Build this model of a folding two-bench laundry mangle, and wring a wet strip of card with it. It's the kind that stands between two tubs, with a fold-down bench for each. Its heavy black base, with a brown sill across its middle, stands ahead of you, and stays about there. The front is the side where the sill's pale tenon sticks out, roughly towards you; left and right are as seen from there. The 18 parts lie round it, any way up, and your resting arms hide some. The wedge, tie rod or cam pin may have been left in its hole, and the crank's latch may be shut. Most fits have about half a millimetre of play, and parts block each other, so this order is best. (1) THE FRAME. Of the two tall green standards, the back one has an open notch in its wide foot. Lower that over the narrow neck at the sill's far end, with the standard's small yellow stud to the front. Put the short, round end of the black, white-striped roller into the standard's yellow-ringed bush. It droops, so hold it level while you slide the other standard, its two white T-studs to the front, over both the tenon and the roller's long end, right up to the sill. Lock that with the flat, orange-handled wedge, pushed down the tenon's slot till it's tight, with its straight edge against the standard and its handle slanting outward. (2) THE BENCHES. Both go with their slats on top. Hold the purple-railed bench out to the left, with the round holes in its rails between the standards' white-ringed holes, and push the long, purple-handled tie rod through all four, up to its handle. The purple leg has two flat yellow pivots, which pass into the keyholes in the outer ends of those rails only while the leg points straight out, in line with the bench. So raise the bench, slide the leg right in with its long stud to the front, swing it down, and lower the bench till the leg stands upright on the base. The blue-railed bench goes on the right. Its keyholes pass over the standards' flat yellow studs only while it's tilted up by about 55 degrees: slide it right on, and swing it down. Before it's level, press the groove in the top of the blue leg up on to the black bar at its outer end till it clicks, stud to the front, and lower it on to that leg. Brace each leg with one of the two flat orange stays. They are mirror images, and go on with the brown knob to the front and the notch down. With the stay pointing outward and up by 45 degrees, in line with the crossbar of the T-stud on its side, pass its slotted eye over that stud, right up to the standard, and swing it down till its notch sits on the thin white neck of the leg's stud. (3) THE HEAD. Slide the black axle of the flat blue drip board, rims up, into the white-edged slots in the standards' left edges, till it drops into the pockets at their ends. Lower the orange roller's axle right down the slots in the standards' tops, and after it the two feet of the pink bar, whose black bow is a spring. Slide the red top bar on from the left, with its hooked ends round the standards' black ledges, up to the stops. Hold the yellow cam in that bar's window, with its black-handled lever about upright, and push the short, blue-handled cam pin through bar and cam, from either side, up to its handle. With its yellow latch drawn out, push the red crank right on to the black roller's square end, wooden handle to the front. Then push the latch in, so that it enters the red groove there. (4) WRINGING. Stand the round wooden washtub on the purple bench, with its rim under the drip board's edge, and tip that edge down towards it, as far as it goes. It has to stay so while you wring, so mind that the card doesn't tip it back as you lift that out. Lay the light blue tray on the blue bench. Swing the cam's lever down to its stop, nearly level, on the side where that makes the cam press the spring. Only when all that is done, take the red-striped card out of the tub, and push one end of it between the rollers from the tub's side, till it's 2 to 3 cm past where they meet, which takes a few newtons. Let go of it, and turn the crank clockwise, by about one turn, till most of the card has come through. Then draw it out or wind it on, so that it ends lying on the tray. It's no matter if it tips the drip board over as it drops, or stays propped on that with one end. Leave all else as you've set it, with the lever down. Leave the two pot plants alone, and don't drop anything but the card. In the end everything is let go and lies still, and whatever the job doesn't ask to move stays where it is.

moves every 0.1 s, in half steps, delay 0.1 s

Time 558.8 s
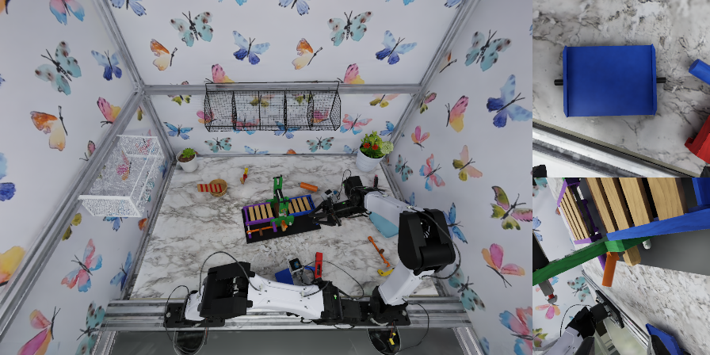C551 R543695355414551499549583473034 L526705296488588546594496533093

L473532525507496514500
L473528523507498514500
L473526519507498514500
L473524519507498516500
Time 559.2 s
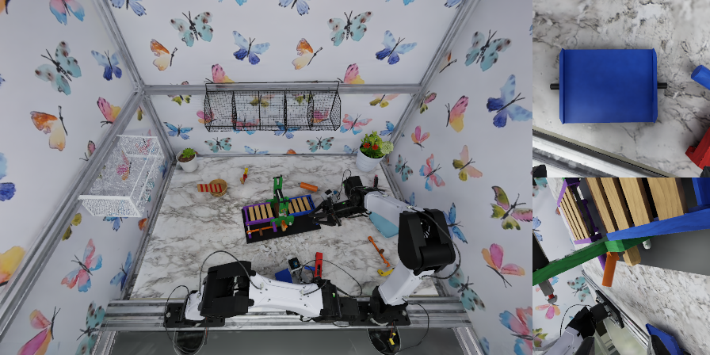C551 R543695355414551499549583473034 L526706297488588546594495534093

L473520519507498516500
L473520519507498516500
L473520517507498514500
L473518515505498514500
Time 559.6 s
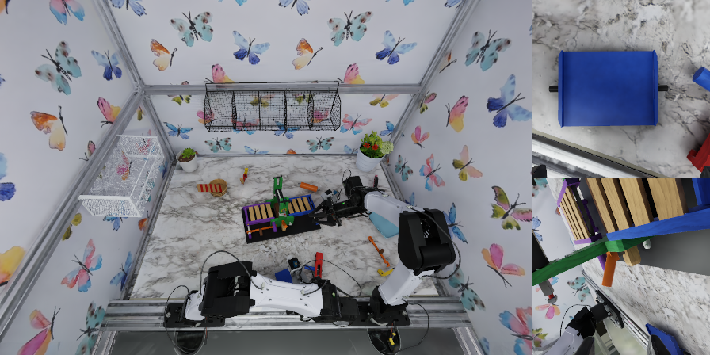C551 R543695355414551499549583473034 L526707298487587547594496534093

L482510509504500510500
L490502506502500506500
L492498502
L494498500
